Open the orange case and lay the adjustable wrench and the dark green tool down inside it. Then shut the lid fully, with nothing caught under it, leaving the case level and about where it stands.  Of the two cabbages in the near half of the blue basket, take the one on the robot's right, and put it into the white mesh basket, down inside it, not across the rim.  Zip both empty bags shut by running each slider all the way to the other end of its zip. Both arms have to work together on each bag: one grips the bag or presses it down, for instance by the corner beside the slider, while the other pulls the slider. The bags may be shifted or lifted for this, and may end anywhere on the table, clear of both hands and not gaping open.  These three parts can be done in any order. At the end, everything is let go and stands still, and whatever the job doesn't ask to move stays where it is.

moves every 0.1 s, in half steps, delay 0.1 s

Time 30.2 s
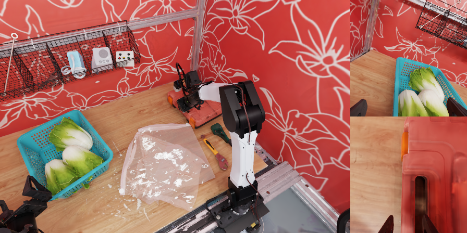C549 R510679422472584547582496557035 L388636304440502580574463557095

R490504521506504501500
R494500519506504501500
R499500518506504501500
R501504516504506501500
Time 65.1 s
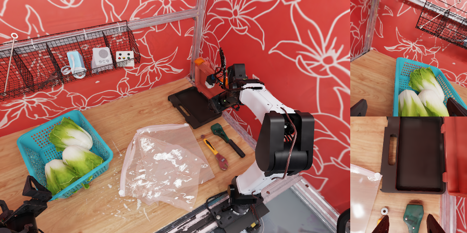C549 R542654395473583550584495553045 L388636304440502580574463557095

R509540430497506495500
R507540428497506495500
R507542428495506495500
R507542430495506495500
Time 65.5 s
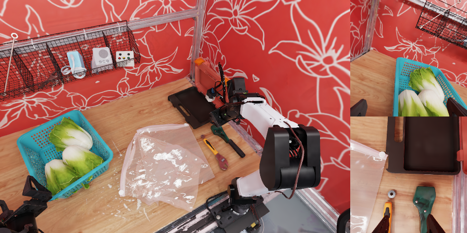C549 R543663383477586545585495553045 L388636304440502580574463557095

R509546430495506495500
R509546430494506497500
R507540438494506497500
R506532448496504497500
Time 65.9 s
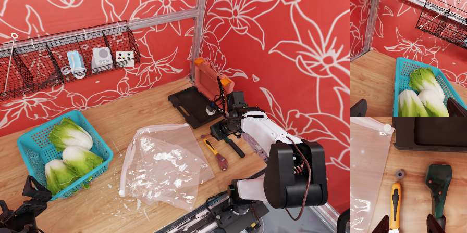C549 R544670372479589541585496552045 L388636304440502580574463557095

R506528456496504497500
R505524464
R506520471498504498500
R503516472
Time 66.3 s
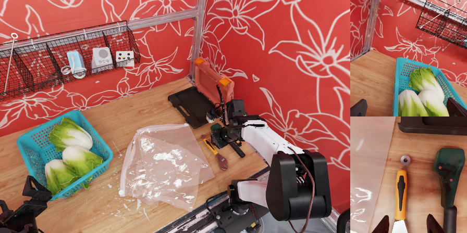C549 R545675367481590539585496552045 L388636304440502580574463557095

R503514474498504500500
R502514476
R504514478
R503516474496504499500
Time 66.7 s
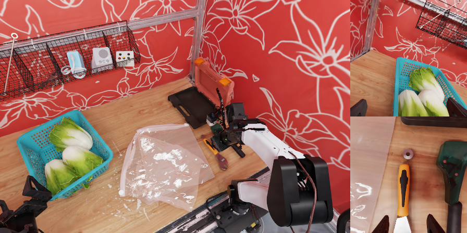C549 R545676365481591538585496552045 L388636304440502580574463557095

R502516476
R504512480
R503510482
R503506486
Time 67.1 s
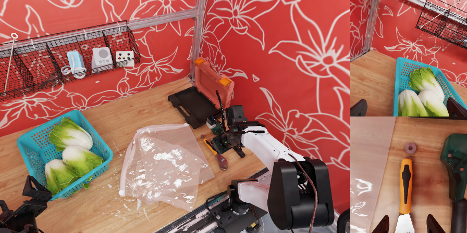C549 R545677363482591537586496552045 L388636304440502580574463557095

R502506488
R502506488
R502506488
R502504490
R501502494
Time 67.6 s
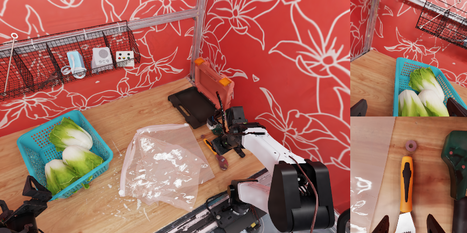C549 R545678362482591538586496551045 L388636304440502580574463557095

R501502496
hold
hold
hold
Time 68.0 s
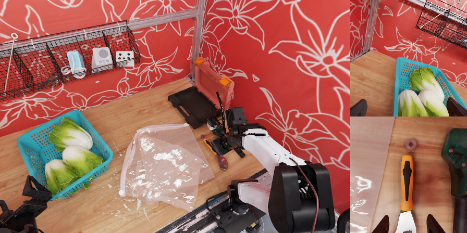C549 R546678362482591537586496550045 L388636304440502580574463557095

hold
R498520500503502494494
R498536500503502493494
R498540502506502491500
R501530514509504494500
R500522524511504496500
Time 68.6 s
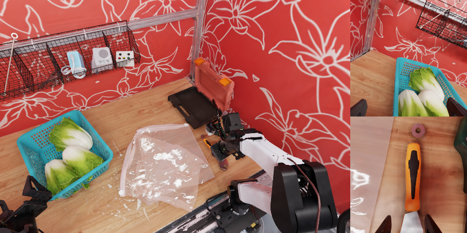C549 R545684359486592536586493550040 L388636304440502580574463557095

R499518526511502498500
R498512524508502500500
R498508522508500500500
R496510520506500499500
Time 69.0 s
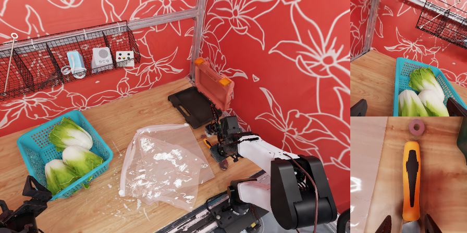C549 R545687360487592538587492549040 L388636304440502580574463557095

R497514518
R497516518
R497512518
R497506516
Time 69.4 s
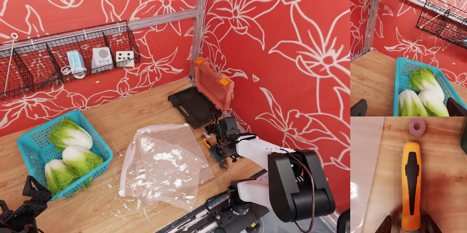C549 R545690362487591539587491549040 L388636304440502580574463557095

R498502512
R499502508
R499502506
R499502506
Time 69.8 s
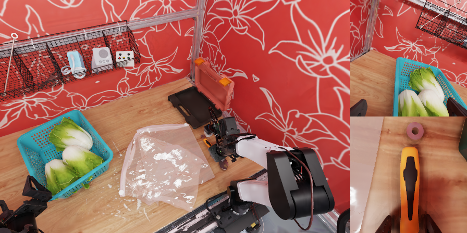C549 R545690362487591540587490549040 L388636304440502580574463557095

R499502504
hold
hold
hold
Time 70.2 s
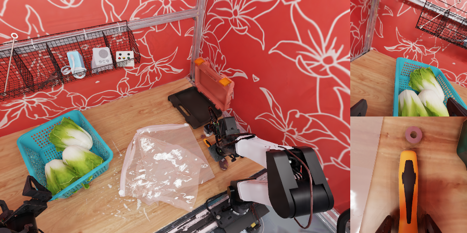C549 R545690363487590541587490549040 L388636304440502580574463557095

hold
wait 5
R500502498498500500460
R500502498500500500460
R500502498500500500479
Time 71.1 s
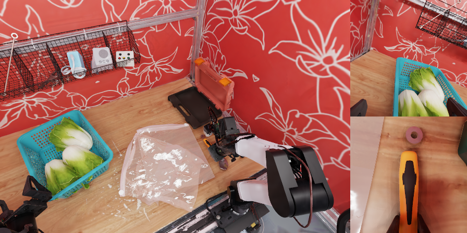C549 R544690363487591540586490549021 L388636304440502580574463557095

R500500498500500500479
R500500498500500500479
R500474498
R500446498
R500410508
R497376528
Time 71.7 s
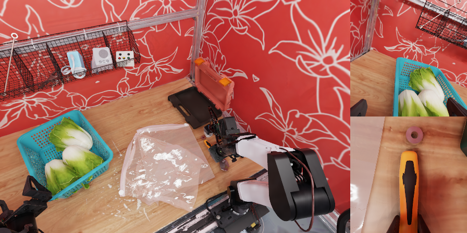C549 R545688360488593536586492550021 L388636304440502580574463557095

R493386570513498498490
R491416592515496497490
R492452598514492492490
R494468576511494494490
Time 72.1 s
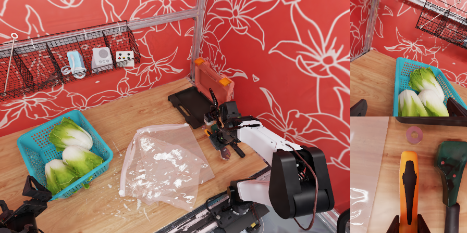C549 R545678369490593535586491550021 L388636304440502580574463557095

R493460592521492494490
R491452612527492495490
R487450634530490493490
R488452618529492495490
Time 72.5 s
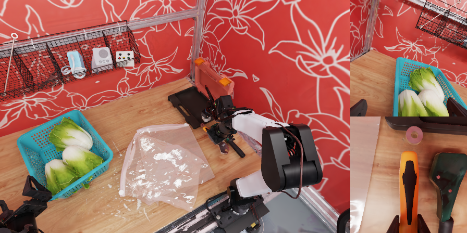C549 R544679377493594533584488553021 L388636304440502580574463557095

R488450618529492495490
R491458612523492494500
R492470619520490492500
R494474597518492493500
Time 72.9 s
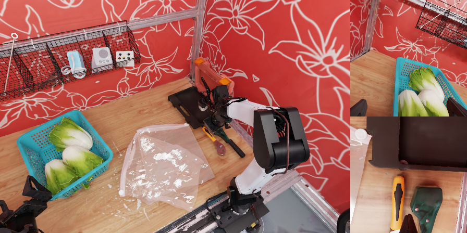C549 R543676392494592539582482555000 L388636304440502580574463557095

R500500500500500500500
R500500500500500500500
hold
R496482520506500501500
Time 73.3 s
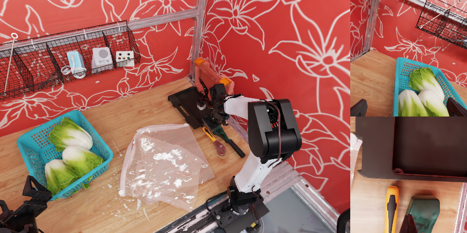C549 R543679393495593537581482556000 L388636304440502580574463557095

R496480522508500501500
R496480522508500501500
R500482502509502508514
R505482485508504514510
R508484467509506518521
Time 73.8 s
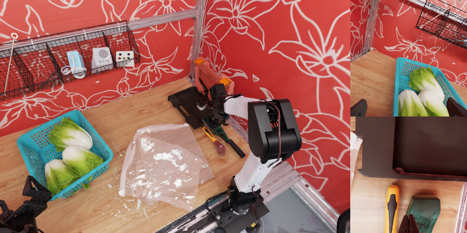C549 R543679392495593537581482556011 L388636304440502580574463557095

R507482461508506522512
R506478471510506522507
R501480482508506520500
R498482487509504518511
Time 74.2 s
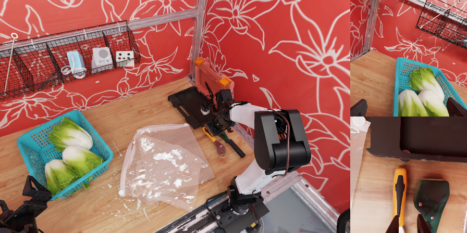C549 R545679384489592537584488553025 L388636304440502580574463557095

R498484489507504516511
R500484490508504514506
R500482492510504514500
R500484492508504514500
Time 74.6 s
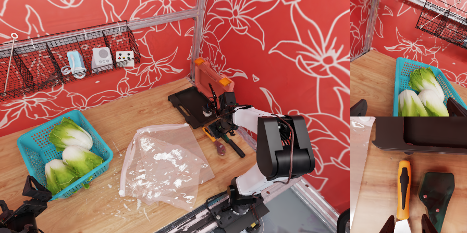C549 R546679381486592537585491552033 L388636304440502580574463557095

R500484492508502514500
R498482498508502512500
R498484500508502510500
R497484504507500507500
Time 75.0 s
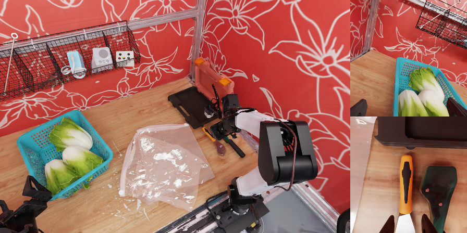C549 R546679379484591538586494551033 L388636304440502580574463557095

R497486506507500507500
R499486508507502507500
R499486508507502505500
R499486508507500505500
